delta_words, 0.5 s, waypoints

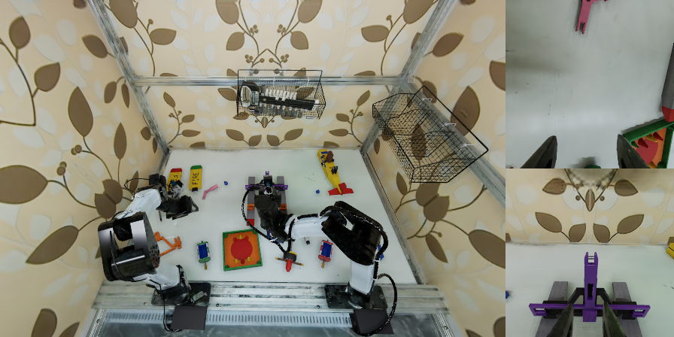R 44 710 497, 2 16 99, 100 -1 -2, 24. L -278 781 422, 40 88 27, 89 -44 12, 50. Camera 871, -2 77 64, 100 2 0

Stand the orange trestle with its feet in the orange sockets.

R right 1 near 1 tipaway 0 close 1 L left 140 down 30 near 59 tipnear 26 ccw 13 tipleft 17 close 6
